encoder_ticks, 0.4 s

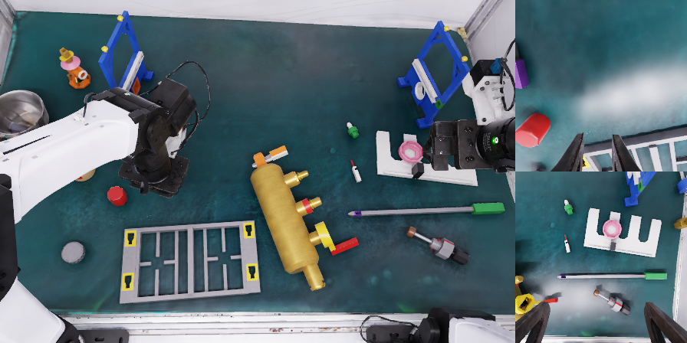R joints -3 71 75 -70 -1 -5, 271 -318 225, 40 0 -91, -1 -100 0, 93. L joints -28 102 69 -56 -4 -11, 282 166 58, 5 4 -100, -29 -95 -5, 24. Camera -14 21 724, 44 -5 -90, -2 -100 5
2013,2857,2899,1250,2032,1991,93,1726,3206,2830,1407,2008,1921,24

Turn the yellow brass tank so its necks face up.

2013,2857,2899,1250,2032,1991,93,1559,3114,2726,1446,1955,1632,24
